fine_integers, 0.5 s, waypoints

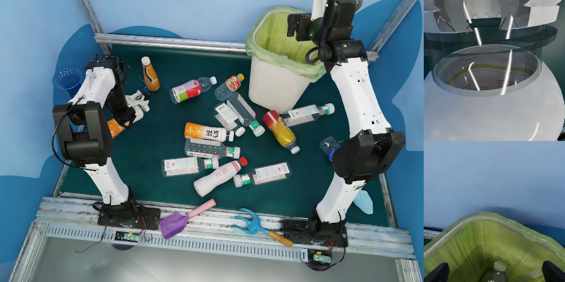R 556 -200 373, 93 17 -33, 18 -98 1, 89. L 312 372 94, -9 6 -99, -69 -72 2, 47. Camera -148 26 890, 46 3 -89, 8 -100 1
55646,-20044,37290,-24671,-2345,-17598,8886,31171,37201,9368,-28868,11643,1616,4679

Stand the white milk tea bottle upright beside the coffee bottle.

45740,-9337,34884,-25072,-8628,-13473,9000,37125,37123,15456,-28311,7912,-6165,3184
